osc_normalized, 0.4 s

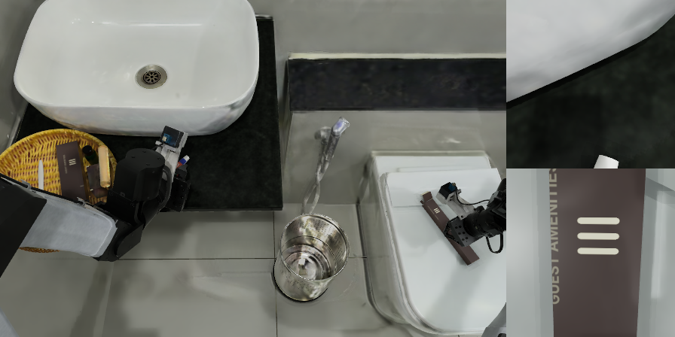R 367 -531 -288, 20 13 -97, 46 -89 -2, 28. L 385 138 14, 79 -23 -57, -35 -93 -12, 24. Camera 0 -2 701, 49 -1 -87, 0 -100 1

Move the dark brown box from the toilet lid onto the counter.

[0.000, 0.000, 0.000, 0.000, 0.000, 0.000, 0.47, -0.002, 0.001, -0.004, 0.005, -0.002, 0.000, 0.70]
